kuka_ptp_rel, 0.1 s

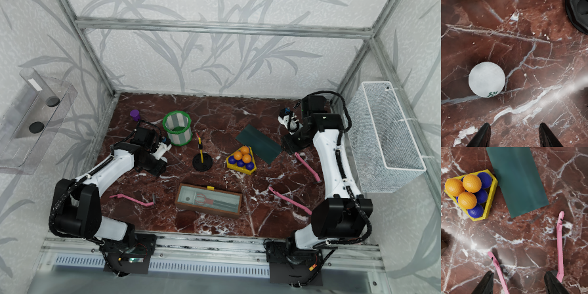R joints 2 89 89 -72 -8 -26, 334 -268 219, 29 16 -94, 50 -87 0, 45. L joints -10 83 51 -41 6 18, 288 231 72, 26 -16 -95, -49 -87 1, 46. Camera -139 -43 972, 51 3 -86, 6 -100 0

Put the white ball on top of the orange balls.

R: GRIP(44.5)
L: PTP_REL {A1 -0.08, A2 -0.01, A3 -0.07, A4 0.12, A5 -0.10, A6 -0.26}
L: GRIP(45.1)
